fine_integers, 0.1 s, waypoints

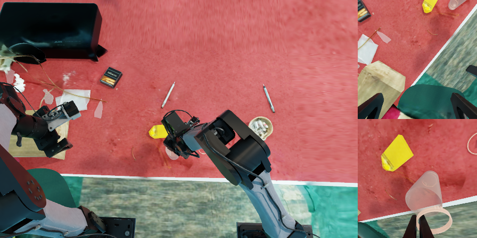R 297 46 147, 13 24 -96, -49 -82 -27, 6. L 271 384 348, 16 -22 -96, -80 -60 1, 91. Camera 50 21 1105, 35 1 -94, 4 -100 0
29693,4648,14710,-27662,7633,-966,562,27086,38444,34835,26775,-13331,3656,9121

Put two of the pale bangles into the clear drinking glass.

30269,6275,14283,-27505,7363,-1171,0,27132,38442,34824,26701,-13452,3642,9196
